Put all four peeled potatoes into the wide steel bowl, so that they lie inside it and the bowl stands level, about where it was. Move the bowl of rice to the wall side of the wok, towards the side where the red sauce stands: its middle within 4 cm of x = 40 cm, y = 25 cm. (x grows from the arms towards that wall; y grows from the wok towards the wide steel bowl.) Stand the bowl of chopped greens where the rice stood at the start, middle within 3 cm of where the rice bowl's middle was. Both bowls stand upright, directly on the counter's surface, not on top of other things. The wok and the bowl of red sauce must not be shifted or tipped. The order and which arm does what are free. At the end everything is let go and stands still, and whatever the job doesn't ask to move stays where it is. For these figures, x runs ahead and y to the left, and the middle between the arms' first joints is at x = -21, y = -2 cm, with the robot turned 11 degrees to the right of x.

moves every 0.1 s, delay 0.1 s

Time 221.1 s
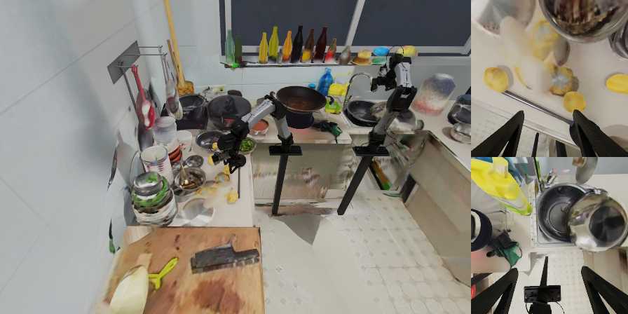C542 R735682610502589545600500497092 L491733476476596488451499587074

L522507425497464502500
L517502438497470503500
L514500451497476503500
L507496470498484502500
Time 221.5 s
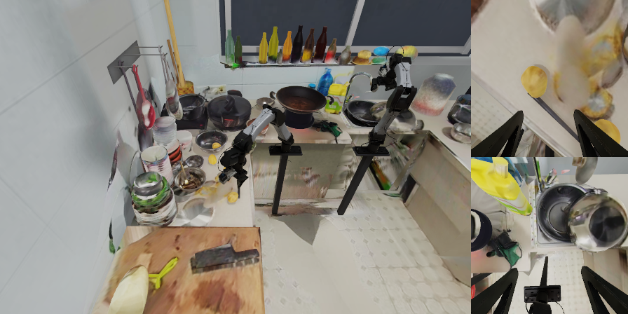C542 R735682610502589545600500497092 L498739455482596480426500567075

L503493482498490502500
L502492489498494502500
L502493491498495501500
L503493491498496501500
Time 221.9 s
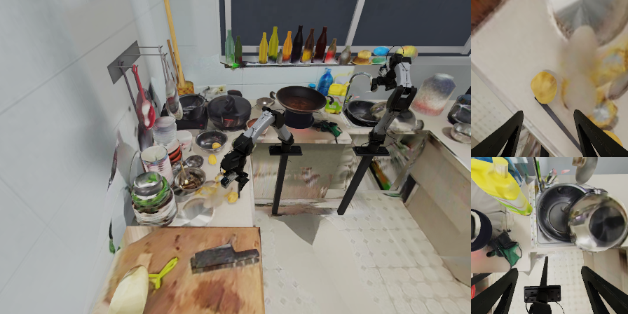C542 R735682610502589545600500497092 L498739451483596478421500561075

L503493491498496501500
L503494493499497501500
L503496495
L502498497
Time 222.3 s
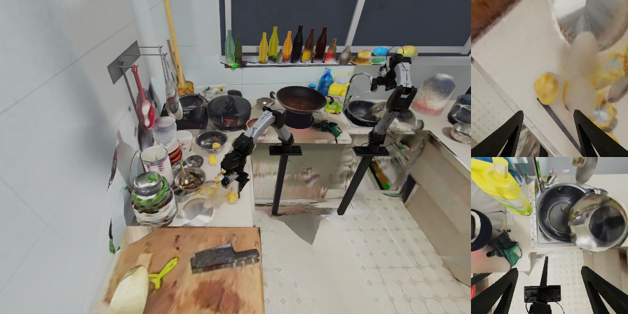C542 R735682610502589545600500497092 L498738450483596476419500559075

hold
hold
hold
hold
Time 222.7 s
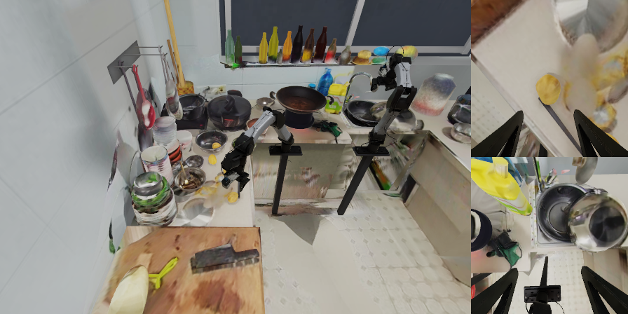C542 R735682610502589545600500497092 L499737449483595476419500558075

L498508498
L497515496
L496524494500500500505
L496529493500500500505
L497533495
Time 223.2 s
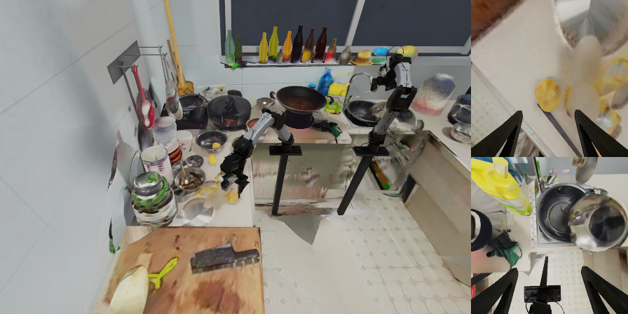C542 R735682610502589545600500497092 L497741447482595475419500558078

L499537497
L501536499503500498500
L502532501502500498500
L503522503
